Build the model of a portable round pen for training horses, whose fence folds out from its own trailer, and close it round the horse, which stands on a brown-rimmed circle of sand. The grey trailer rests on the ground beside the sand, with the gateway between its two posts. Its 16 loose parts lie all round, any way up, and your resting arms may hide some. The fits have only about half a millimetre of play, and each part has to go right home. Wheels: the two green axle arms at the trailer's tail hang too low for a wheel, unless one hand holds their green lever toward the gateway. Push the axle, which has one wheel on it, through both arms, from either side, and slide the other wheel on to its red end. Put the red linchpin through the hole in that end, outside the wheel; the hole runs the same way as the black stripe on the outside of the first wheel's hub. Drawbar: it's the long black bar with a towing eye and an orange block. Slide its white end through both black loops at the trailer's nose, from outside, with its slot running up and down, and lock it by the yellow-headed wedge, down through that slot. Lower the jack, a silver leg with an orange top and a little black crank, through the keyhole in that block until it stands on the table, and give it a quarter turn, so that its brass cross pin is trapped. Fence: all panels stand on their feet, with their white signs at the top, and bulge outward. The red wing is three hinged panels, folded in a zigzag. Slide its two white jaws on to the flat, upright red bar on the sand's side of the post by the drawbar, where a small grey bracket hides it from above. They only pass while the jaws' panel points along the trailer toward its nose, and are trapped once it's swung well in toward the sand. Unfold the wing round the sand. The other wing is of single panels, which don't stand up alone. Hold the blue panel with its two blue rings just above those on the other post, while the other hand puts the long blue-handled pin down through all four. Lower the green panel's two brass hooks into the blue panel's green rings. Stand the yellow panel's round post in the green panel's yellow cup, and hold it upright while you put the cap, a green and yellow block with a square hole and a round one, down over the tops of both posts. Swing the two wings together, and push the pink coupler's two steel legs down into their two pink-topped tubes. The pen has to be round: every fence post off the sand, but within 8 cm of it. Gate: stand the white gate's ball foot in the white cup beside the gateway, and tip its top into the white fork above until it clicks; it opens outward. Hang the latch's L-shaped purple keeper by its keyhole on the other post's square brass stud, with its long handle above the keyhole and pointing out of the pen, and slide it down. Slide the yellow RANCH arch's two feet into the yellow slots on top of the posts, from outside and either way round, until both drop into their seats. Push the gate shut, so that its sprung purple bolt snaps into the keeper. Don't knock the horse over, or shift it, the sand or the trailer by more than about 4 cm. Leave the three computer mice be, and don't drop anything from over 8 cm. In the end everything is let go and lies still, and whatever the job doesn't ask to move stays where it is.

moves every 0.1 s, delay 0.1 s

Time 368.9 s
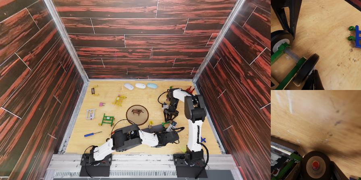C551 R568720346482581445591535522053 L573721327558560555576484437000

R500500500500500500518 L499500502
R500500500501500500513 L499500502
R499498503 L499500502
R499496505504500501500
R499496506504500501500
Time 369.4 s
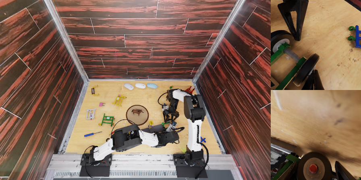C551 R569721345483580442591535521069 L573721327558560555576484437000

R498496506504500501500
R498496506504500501500
R499496506504500501500
R499497506504500501500
R499497505503500501500
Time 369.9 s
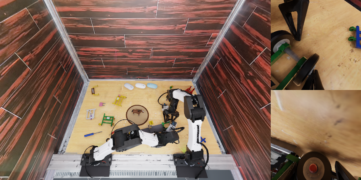C551 R569721345483580443591535521069 L573721327558560555576485437000

R499498503
R499499502
R499500502
hold
hold
hold
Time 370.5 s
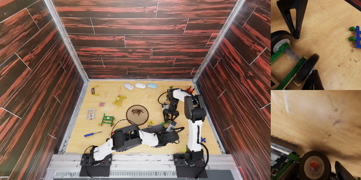C551 R569720346483581444591535522069 L573721327558560555576485437000

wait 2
L499499493500499501500
L497497487499499502500
L493487482499499503500
L490476477499501504500
L489457483498501502540
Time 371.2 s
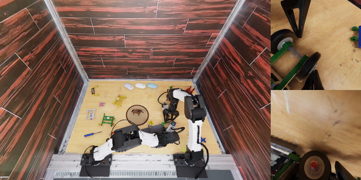C551 R569720346483581444591535523069 L571719327554561558579488440000

L489444488497502500540
L486439497497502497540
L483439505496501495521
L478442509496501494513
L475446509496501494500
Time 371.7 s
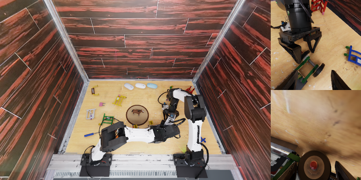C551 R569720346483581445591535523069 L564693334552556565583485446058

L472449506496502495500
L469453503496503495500
L466457500496503496500
L464460498495504496500
L462465494495504496500
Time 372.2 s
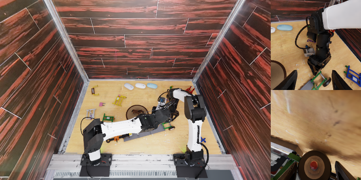C551 R569720346482581445591535522069 L547665347550547573587476456059

L461468492495505497500
L460471489496505497500
L459473487496505497500
L458476484496506497500
L457478482497506497500
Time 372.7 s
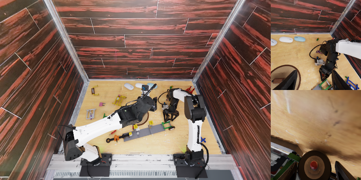C551 R569720346482581445591535522069 L523642353545538581589469466059

L459485480496507498500
L461491479496507500500
L470513486493509506500
L478533493489510511500
L486561502482511517500
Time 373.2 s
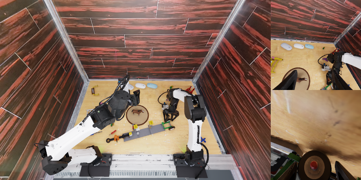C551 R569720346482581445591535522069 L497628353537533587590464475059

L492578506477512521500
L491587505473512521500
L490590504471512519500
L485589498468512515500
L482586494467511512500
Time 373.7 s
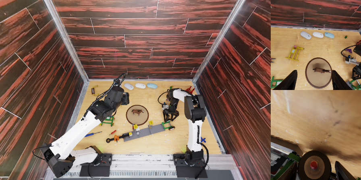C551 R569720346482581445591535522069 L481650361520558579598482488059

L480583487466511508500
L479582481464510505500
L478579473462509501500
L477576467461508498500
L476565461464507495500
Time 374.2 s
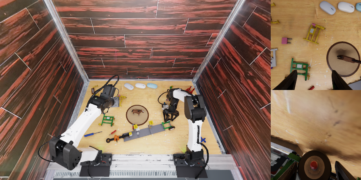C551 R569720346482581445591535522069 L460675363505584554600494500059

L476554458466507493500
L476524462477509493500
L477501467485511494500
L479478471495512497500
L481458475504513498500
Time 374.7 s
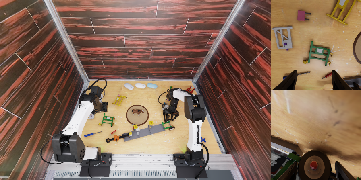C551 R569720346482581445591535522069 L438686353498596529600500508059

L489454481508511498500
L495461484508509497500
L509483490503509495500
L517499494498510493500
L522507497497510492500
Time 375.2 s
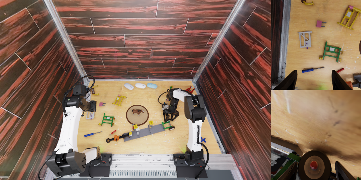C551 R569720346482581445591535522069 L425669348491591541599507508059

L523507499497509491500
L523506500498509491500
L523506500498508491500
L521506501498507491500
L518505501499506492500
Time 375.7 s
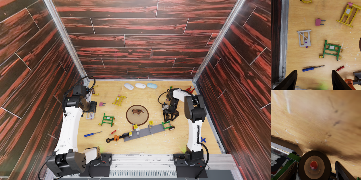C551 R569720346482581445591535522069 L426669347492592539600506505059

L514505501499505493500
L510504501499503495500
L506504500499502497500
L503503500
L501502499
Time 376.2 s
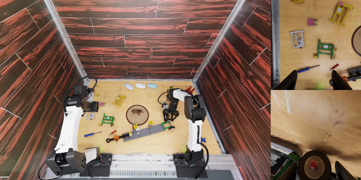C551 R569720346482581445591535522069 L430670348500592539600500500059

hold
hold
hold
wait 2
R502491500498500500500
R504483500496499500500
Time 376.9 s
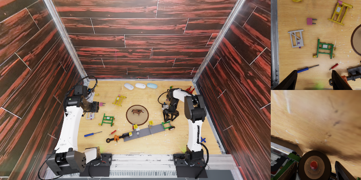C551 R569720346482581445591535522069 L431670348501592539600499500059

R505472501498499500500
R506466498500499501500
R498471502507497503472
R489474510515495506472
R471483529524491509485
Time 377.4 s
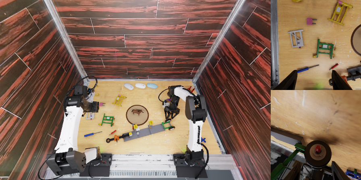C551 R569712349482582446590536525050 L431670348501592539600499500059

R455494546530488513500
R440500556533485515500
R433501559534485517500
R430498558533485518500
R428496556532485518500
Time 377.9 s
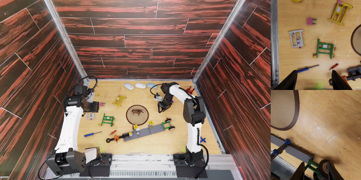C551 R551709363476593474578535552042 L431670348501592539600499500059

R425493551530484519500
R423490546529484519500
R421485540528484520500
R419480536528484520500
R418474531528483521500
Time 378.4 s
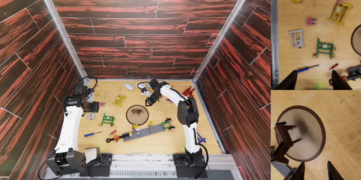C551 R524705377460592498558527577042 L431670348501592539600499500059

R417470527528483522500
R417465520527483522500
R418462516527484523500
R419458510526484523500
R420455505526483524500
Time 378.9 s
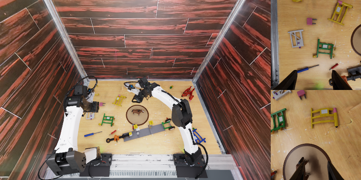C551 R494694382439579512534512593042 L431670348501592539600499500059

R422452499525483524500
R424450493525483524500
R431455484523482523500
R436460478521481521500
R451484469516478514500
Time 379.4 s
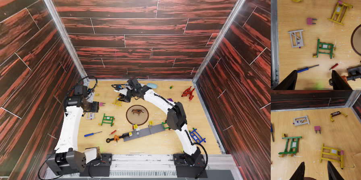C551 R468680376420559513511494599042 L431670348501592539600499500059

R464505464512475508500
R482530457507472502500
R493547452503471497500
R503558446499470495500
R508562441496469494500
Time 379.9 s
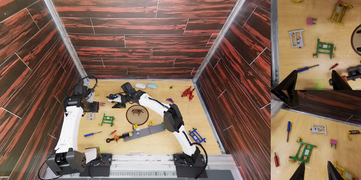C551 R459685360418556491480486597042 L431670348501592539600499500059

R512559439495469496500
R514555438494470498500
R513552446494474501500
R511551454494479502500
R508548469494487501500
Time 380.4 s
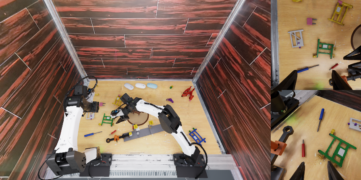C551 R464706338431560460447496585042 L431670348501592539600499500059

R506544481495493500500
R500528491497496502500
R497515496499498503500
R495506498500498504500
R496504498500499504500
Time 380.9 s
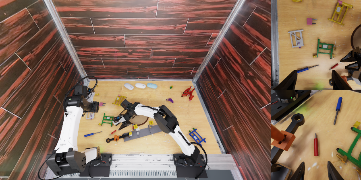C551 R467718332436560452441502581042 L431670348501592539600499500059

R496504498500499504500
R496504498499499504500
R497503498
R498503498
R499504498
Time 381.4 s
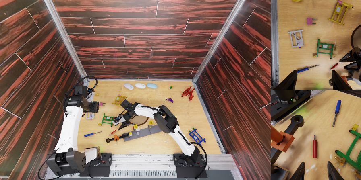C551 R466717332434558451440499580042 L431670348501592539600499500059

R500504498
R501503499
hold
hold
hold
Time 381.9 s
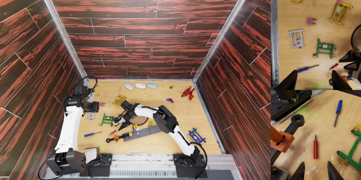C551 R466719331434557451440500580042 L431670348501592539600499500059

hold
R498502499
R495504498
R493506496501501499500
R491508495
R491507495
R491508497
R494507500
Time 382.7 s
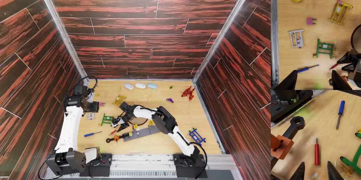C551 R463720328435556450439500579042 L431670348501592539600499500059

R494507501
R494507501
R494507500
R493507499
R493508499
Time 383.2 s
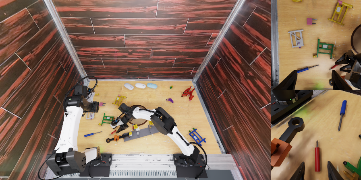C551 R462722327434556449439501579042 L431670348501592539600499500059

R495507501502501499500
R497506503503501498500
R498505505503501498500
R498501506503501499500
R498500506503501499500
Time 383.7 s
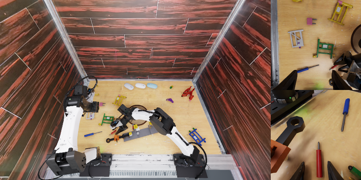C551 R461724325435556449439502579042 L431670347501592539600499500059

R497499506503502500500
R498499505503501500500
R498500504
R498499503
R499499502
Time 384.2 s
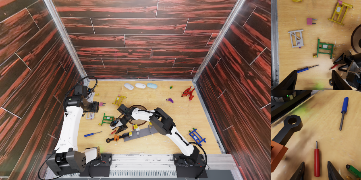C551 R460724326435558450440501580042 L431670347501592539600499500059

hold
hold
R501500500500500500469
R501501500500500500469
R501500499500500500472
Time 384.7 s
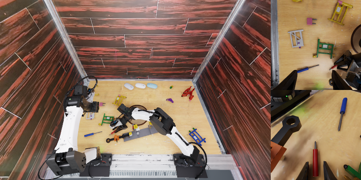C551 R460724327435558451440500580020 L431670347501592539600499500059

R501501499500500500488
R501501500500500499492
R501501500500500499492
R501501500500500500492
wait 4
R506496502499502495492
R512491504499504491492
R524480516502508483492
R535469527505512476492
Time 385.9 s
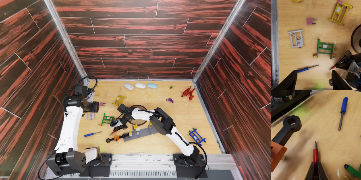C551 R461724327436559451440502580009 L431670347501592539600499500059

R549456541509516472492
R558446549511518472492
R564436545512517473492
R568433538512515474492
R572435527510513474492
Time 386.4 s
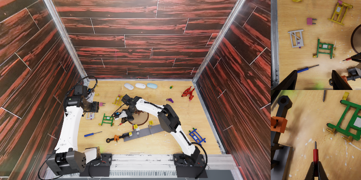C551 R478712342452582468458510590009 L431670347501592539600499500059

R575438520509513474492
R577442516509512475492
R579444514510512476492
R580457515511512476492
R580469517512512476492
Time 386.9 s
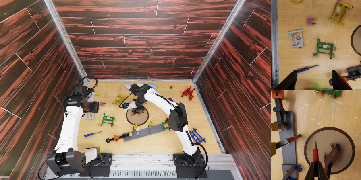C551 R503694353475596485475509596009 L431670347501592539600499500059

R583485515511511474492
R587498513510511472492
R590504507509510470492
R590502504509509470492
R588497500509508471492
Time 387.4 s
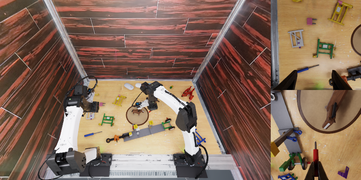C551 R535695357508599494489507599009 L431670347501592539600499500059

R585494498510507473492
R575496496509505476492
R565498494508505479492
R542505496507503486492
R524511497506503492492
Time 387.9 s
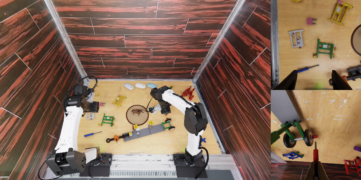C551 R564700353539592494499507600009 L431670347501592539600499500059

R510510498504501496492
R504507498503501498492
R502501499503500499492
R503497499
R504495499
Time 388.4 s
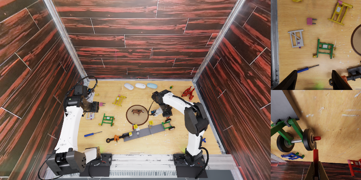C551 R567706351543590494500506600009 L431670347501592539600499500059

R504493499
R504493499
R504493498
R504493498
R503493498
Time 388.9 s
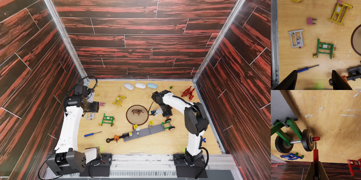C551 R567706352543590495500505600009 L431670347501592539600499500059

R503494498
R502495498
R501498498
hold
hold
